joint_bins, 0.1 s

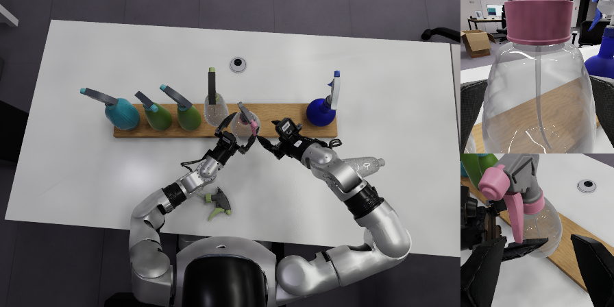R joints -72 -84 69 -16 98 30 8, 336 -101 192, 57 61 -55, 69 -72 -8, 51. L joints -36 23 -60 10 -44 -12 19, 377 -48 126, 81 -58 2, -58 -81 3, 71. Camera 140 -20 859, 20 2 -98, 1 -100 -2

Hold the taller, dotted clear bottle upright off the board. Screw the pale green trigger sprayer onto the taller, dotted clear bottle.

122 130 128 139 136 139 119 179 125 113 129 145 133 126 141 109
